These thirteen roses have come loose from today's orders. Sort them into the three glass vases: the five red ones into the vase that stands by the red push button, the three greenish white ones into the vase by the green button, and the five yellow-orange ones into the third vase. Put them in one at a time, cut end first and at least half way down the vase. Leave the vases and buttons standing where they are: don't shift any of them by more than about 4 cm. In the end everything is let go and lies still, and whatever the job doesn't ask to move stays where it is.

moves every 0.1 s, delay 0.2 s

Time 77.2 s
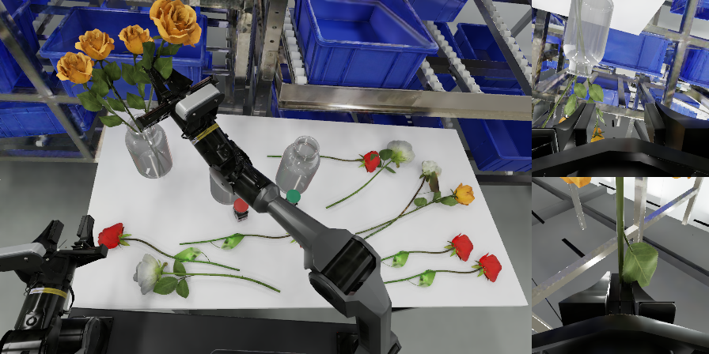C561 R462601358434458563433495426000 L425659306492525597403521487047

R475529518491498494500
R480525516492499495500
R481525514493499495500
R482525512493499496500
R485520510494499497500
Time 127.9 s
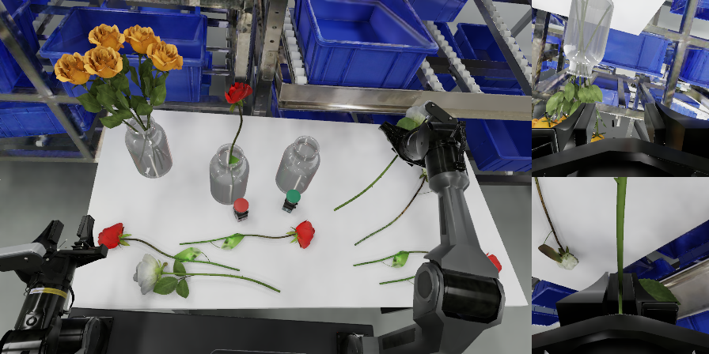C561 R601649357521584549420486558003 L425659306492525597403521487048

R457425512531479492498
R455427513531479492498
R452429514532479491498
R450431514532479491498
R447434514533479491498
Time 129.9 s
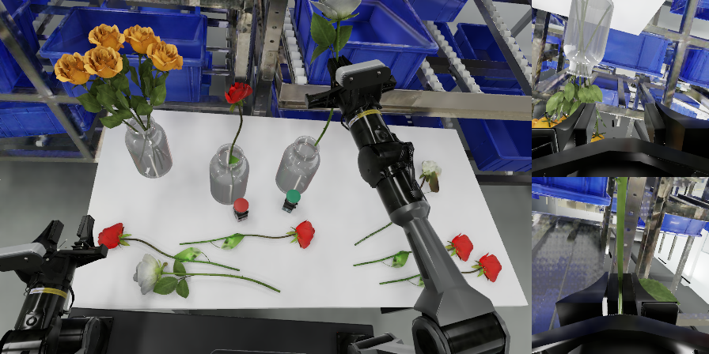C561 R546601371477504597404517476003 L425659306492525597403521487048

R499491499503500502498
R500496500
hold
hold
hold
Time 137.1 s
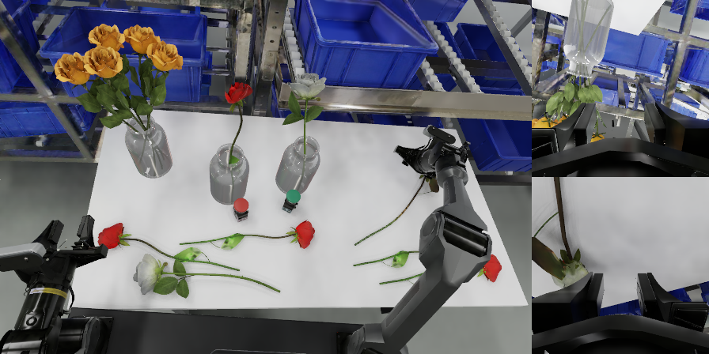C561 R638692370521590540413498550033 L425659306492525597403521487048

R517511464483507508500
R507503473488504506500
R500498480491502504500
R496494485493500503500
R495493487494500503500
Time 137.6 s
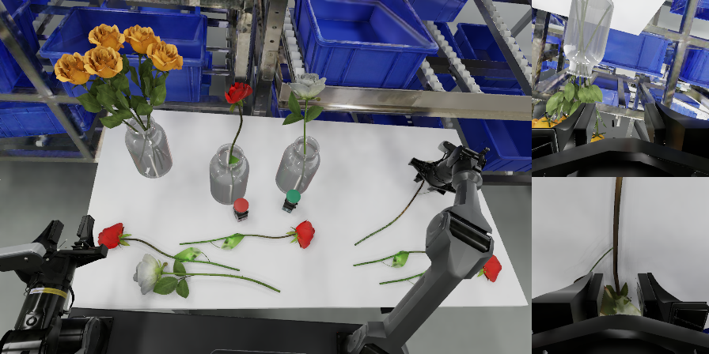C561 R648700361515596522420499559033 L425659306492525597403521487048

R494493486494500502500
R494494486494500502500
R495494488495500502500
R496494490496500502500
R497495493
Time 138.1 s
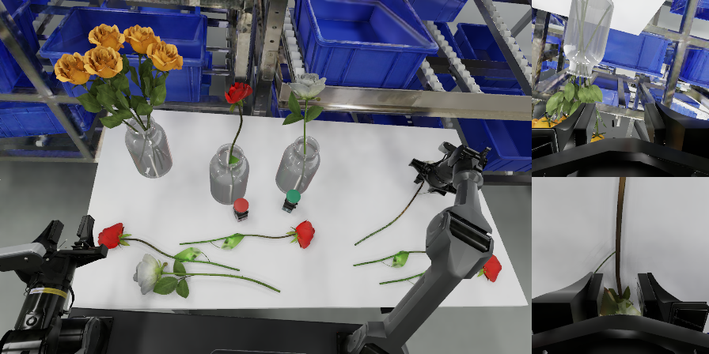C561 R647700359514597519420500560033 L425659306492525597403521487048

R499497497
hold
hold
hold
hold
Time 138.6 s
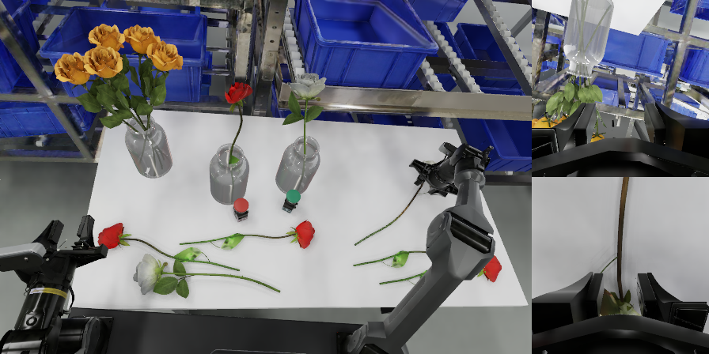C561 R646698358513598517420500560033 L425659306492525597403521487048

R501508502
R502516504
R503522505
R504524505
R504522505
R504518504
R503515504
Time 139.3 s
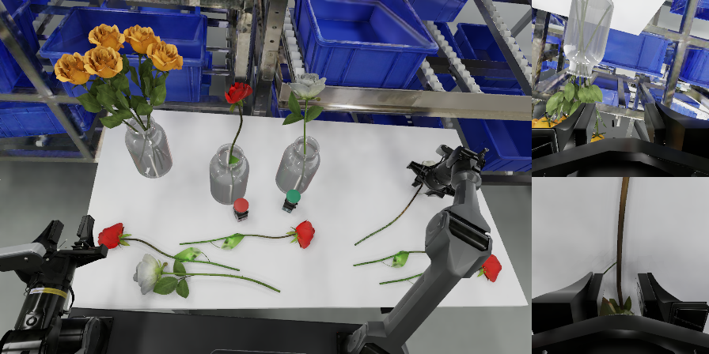C561 R647703358512598516420500560033 L425659306492525597403521487048

R503513504
R502512504
R502512504
R503512504
R502510504
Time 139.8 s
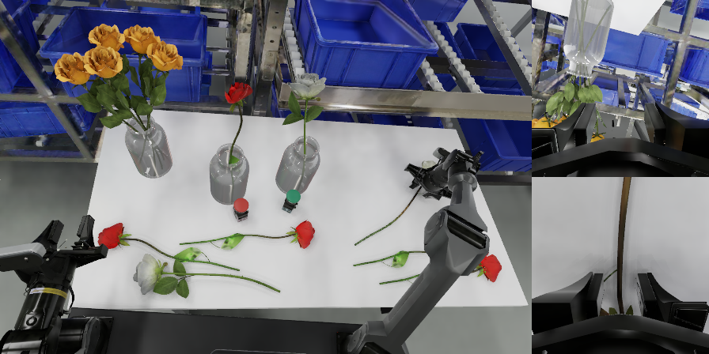C561 R648707359512598516420500560033 L425659306492525597403521487048

R502508503
R502506502
R501505502501499499467
R501504502501499499467
R501504501500500500483
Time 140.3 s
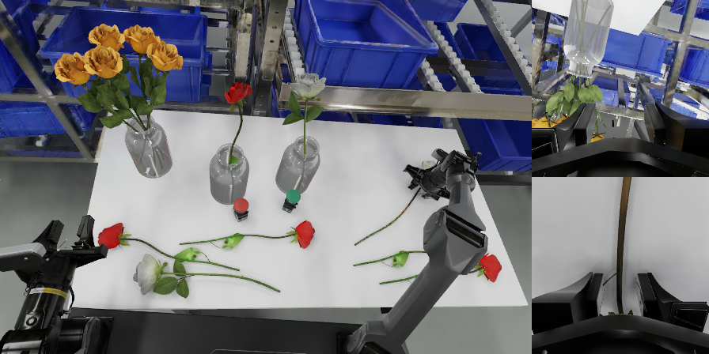C561 R648709360512598516420500560025 L425659306492525597403521487048

R500505499
R500504499
R500504499
R499504499
R499503499
R500503499
R499503500
R499503499
R500503499
R499503499
R499503499
R498486498
R496469497
R494444499503498497496
R493421503507497494496
R492401511513495489496
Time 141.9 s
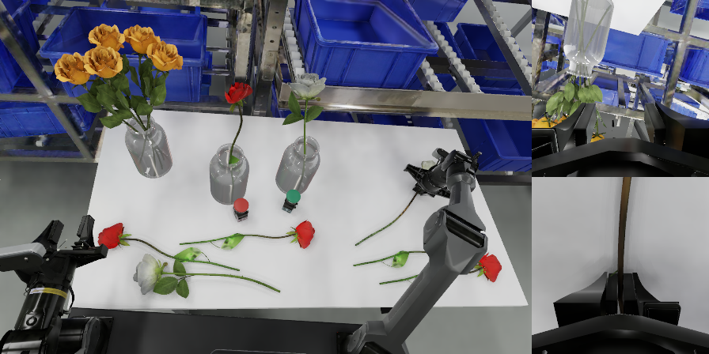C561 R648707359512598516420500560005 L425659306492525597403521487048

R489395513516494487496
R484395514518493486496
R483396513520492485496
R479398511521491485496
R477399510522491484496
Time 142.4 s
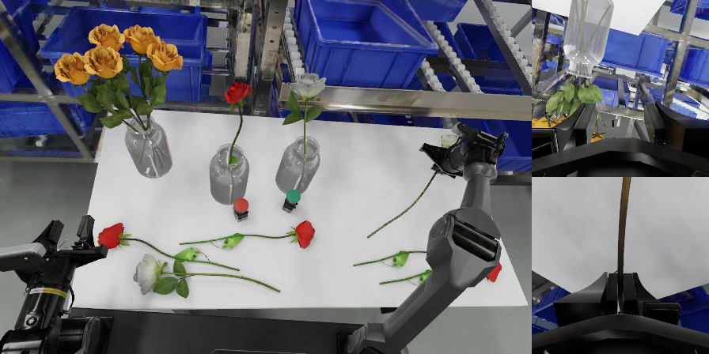C561 R646675363524592531417503555005 L425659306492525597403521487048

R472400510524490484496
R468401510525489484496
R462402510526488484496
R458403510527487484496
R451406510527485484496
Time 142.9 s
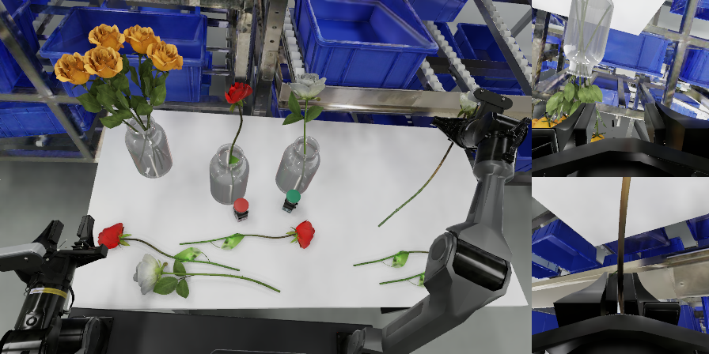C561 R636641367534576556411507545005 L425659306492525597403521487048

R447408509528484485496
R440413508528482485496
R436416508529481486496
R430421506529480487496
R426424503529480488496
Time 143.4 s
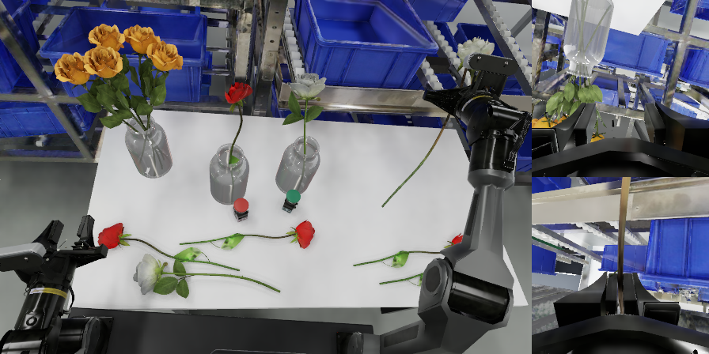C561 R616612372531550581405515527005 L425659306492525597403521487048

R422427498529480490496
R420429494529479491496
R419433488529479493496
R418436484529479494496
R419443479527479497496
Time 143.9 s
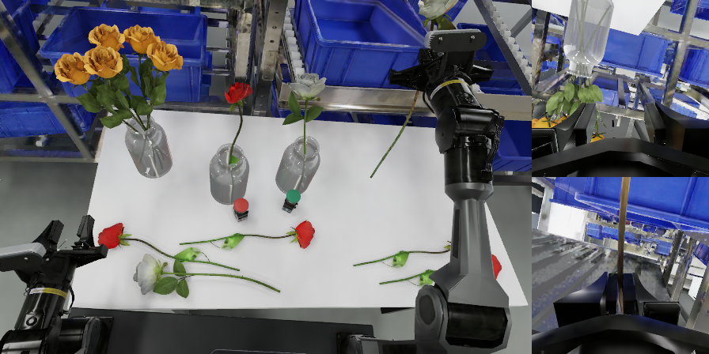C561 R586592374511522597404526505005 L425659306492525597403521487048

R420449476525480499496
R428461477521482502496
R435470479517483504496
R447479482513486505496
R457483484511488505496
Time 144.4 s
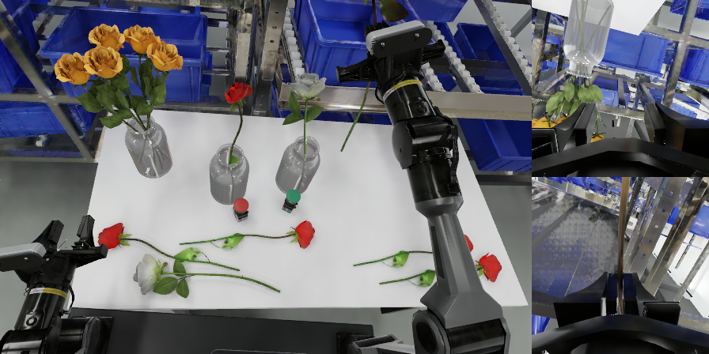C561 R554582370485501599407534485005 L425659306492525597403521487048

R474480487510492505496
R486476489510495505496
R494474490509497505496
R496474491509498505496
R496474491509498505496
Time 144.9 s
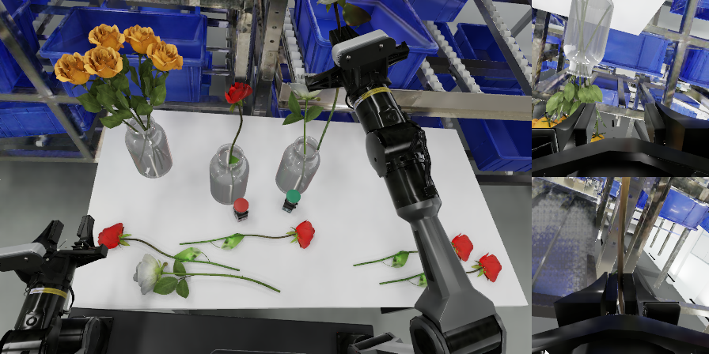C561 R541584369474498597409534476005 L425659306492525597403521487048

R496474491509497505496
R496477492508498504496
R498484494505498502496
R499490497503499502496
R499495499
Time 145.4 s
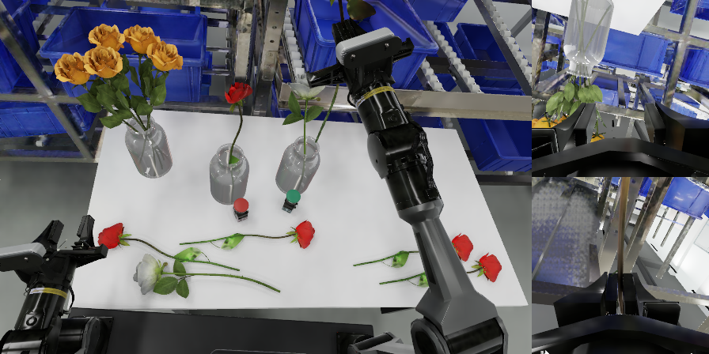C561 R541579367473492596408533477005 L425659306492525597403521487048

R499498500
hold
hold
hold
R500507500
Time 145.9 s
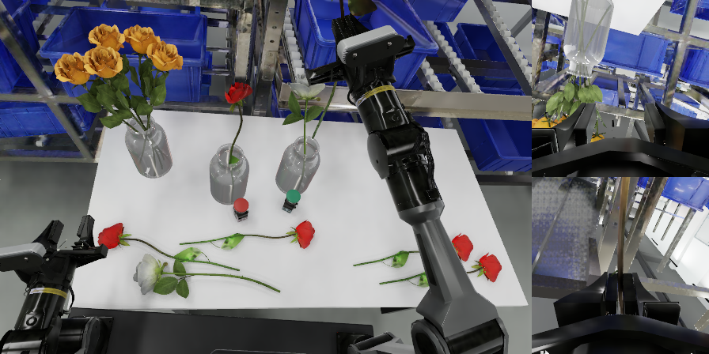C561 R540577366472489596408532477005 L425659306492525597403521487048

R499514500500500501496
R500523501
R501530502
R502533503
R503533504
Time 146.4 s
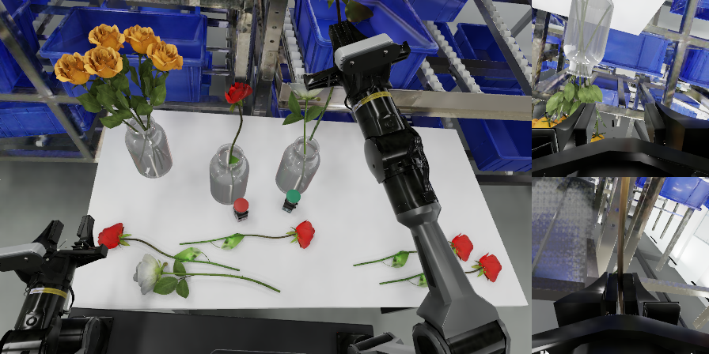C561 R539581366471488595408531476005 L425659306492525597403521487048

R503536504498502500496
R501539503
R499543502497500501496
R498545502497499501496
R498537501497499501496
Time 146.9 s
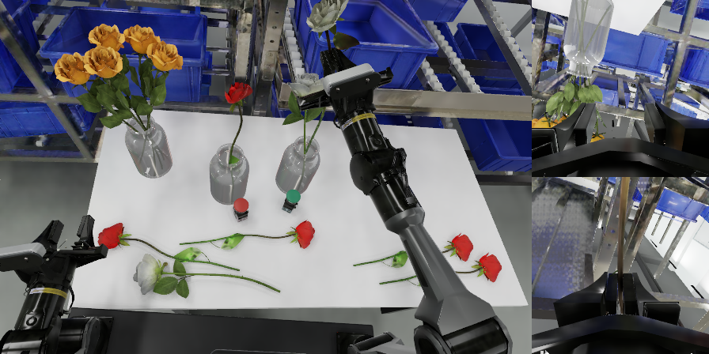C561 R540596367472490596408531477005 L425659306492525597403521487048

R497539501
R496544501497499500496
R496542502496499500496
R497545502495499500496
R499544501496499500496
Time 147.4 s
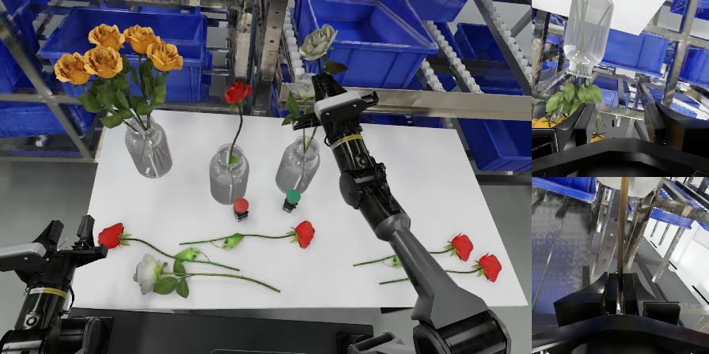C561 R540609366472491596407529475005 L425659306492525597403521487048

R499541501497499499496
R500537501497500499496
R501531500497500499496
R501527500
R501524500
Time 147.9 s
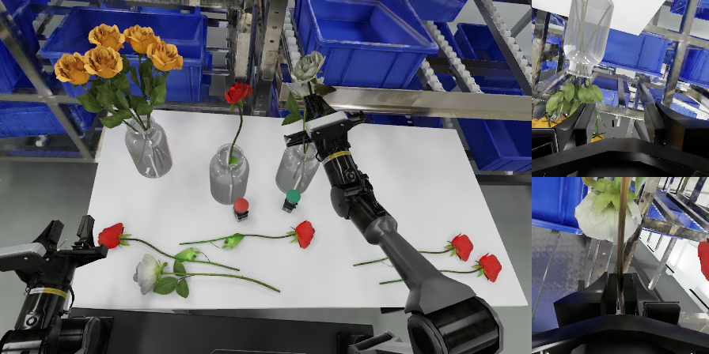C561 R539623366471494595408528473005 L425659306492525597403521487048

R501520501
R501519501
R501518501497500500496
R502519501497500500496
R502520501497501499496
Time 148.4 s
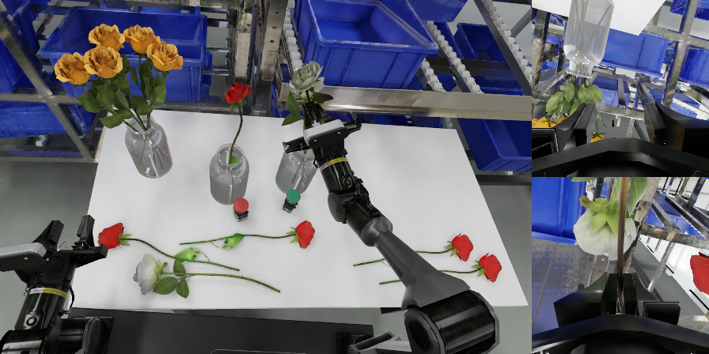C561 R539627366471494595408527473005 L425659306492525597403521487048

R502520501497501499496
R502516501497501499530
R502513501497500499530
R502512501498500499520
R502512501
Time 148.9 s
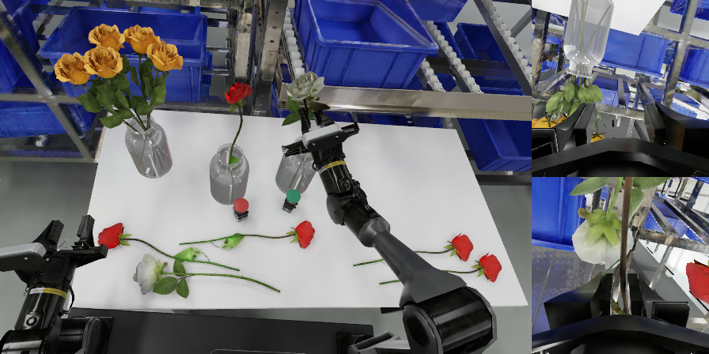C561 R539630365471495595408527473023 L425659306492525597403521487048

R502511501
R502512501497501499500
R502511501497501499500
R502507501
R501504501
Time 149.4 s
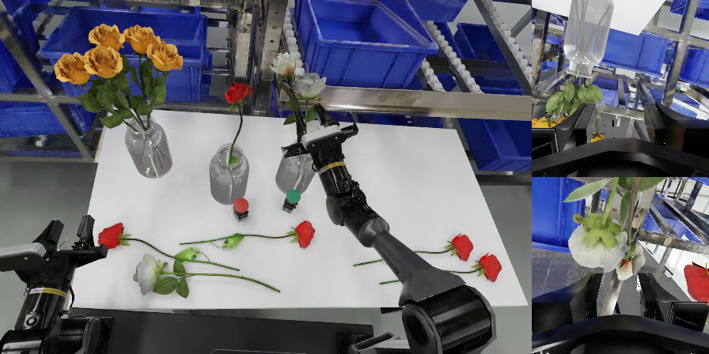C561 R539632365470496595408527472033 L425659306492525597403521487048

R501502501
R501502500
hold
hold
hold
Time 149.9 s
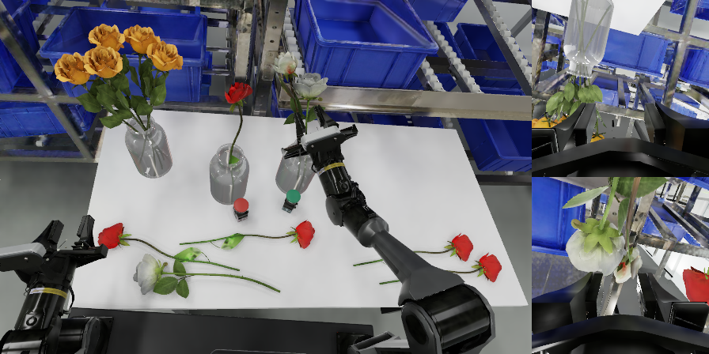C561 R539633366471497596408528473033 L425659306492525597403521487048

R505500486
R510500471
R521501455497501501500
R529500447496503502500
R542513468488508506500
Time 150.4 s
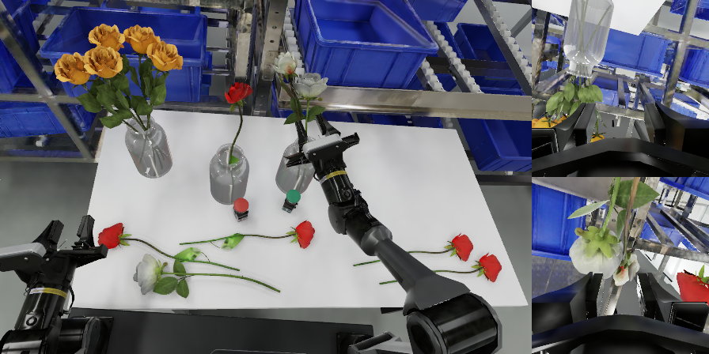C561 R541636360471501596408528472033 L425659306492525597403521487048

R551528492481513509500
R556538510476516512500
R556541516475518513500
R555538517476519513500
R554537518477519513500
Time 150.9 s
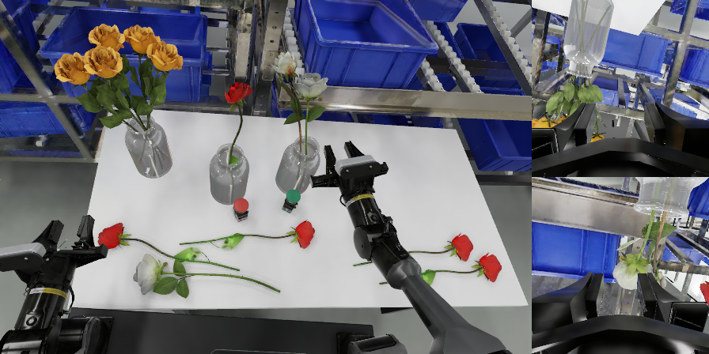C561 R561644350486518597402513483033 L425659306492525597403521487048

R555538514477520515500
R555539510478520515500
R555539505479521515500
R554538501480521515500
R553537496480522516500
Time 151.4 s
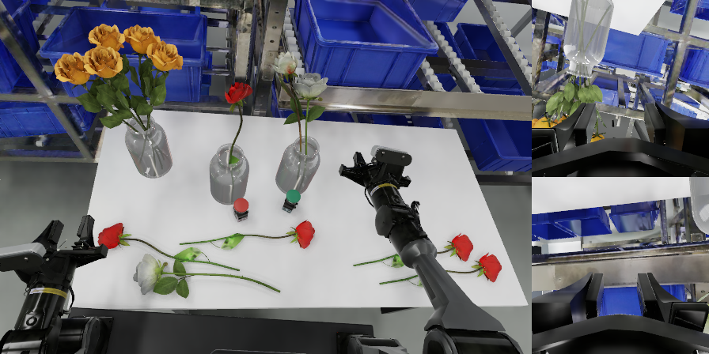C561 R585659354507547588401492512033 L425659306492525597403521487048

R552536492480523516500
R550535486480524515500
R550534481480523514500
R548533476481523514500
R546533473481523514500
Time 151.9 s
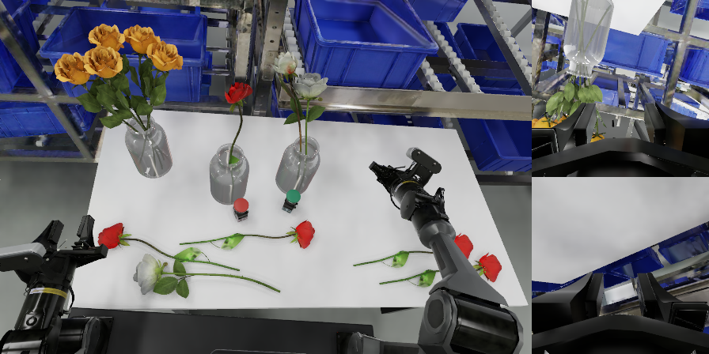C561 R607673351519571568415477548033 L425659306492525597403521487048

R542532469482524516500
R539531466481525516500
R536529462481525516500
R533528459481525517500
R529526455481525517500
